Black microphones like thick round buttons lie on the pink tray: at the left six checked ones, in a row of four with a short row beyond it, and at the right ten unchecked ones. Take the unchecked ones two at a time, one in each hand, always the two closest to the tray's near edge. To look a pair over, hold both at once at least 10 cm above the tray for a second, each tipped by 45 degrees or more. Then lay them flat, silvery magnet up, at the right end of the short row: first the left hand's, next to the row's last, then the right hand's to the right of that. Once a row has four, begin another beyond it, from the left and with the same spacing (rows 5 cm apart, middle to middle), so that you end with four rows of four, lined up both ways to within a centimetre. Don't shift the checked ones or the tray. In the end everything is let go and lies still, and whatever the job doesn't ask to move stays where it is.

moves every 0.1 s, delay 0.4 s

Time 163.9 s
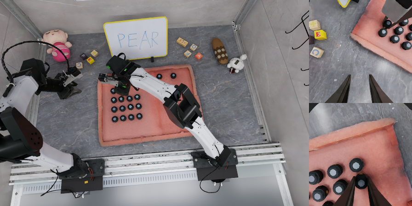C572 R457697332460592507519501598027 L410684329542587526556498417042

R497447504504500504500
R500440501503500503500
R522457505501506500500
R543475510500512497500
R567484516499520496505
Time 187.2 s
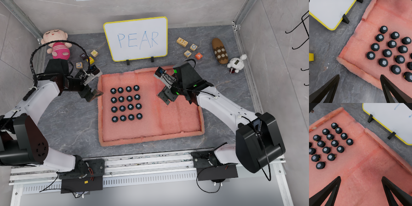C572 R511680326449579534558502581092 L433684331547583530556498417093

R500498501
R500498501
R499498501
R499498501
R499498501
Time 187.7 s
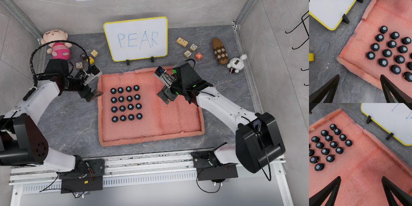C572 R511680327449578536559501580092 L433684331547583530556498417093

R499498501
hold
hold
hold
hold
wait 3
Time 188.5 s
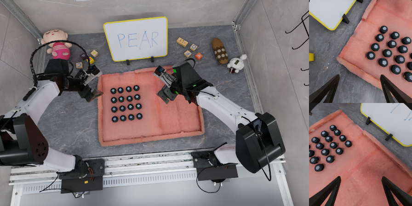C572 R511679328449578537560501580092 L433684331547583530556498417093

hold
hold
hold
hold
hold
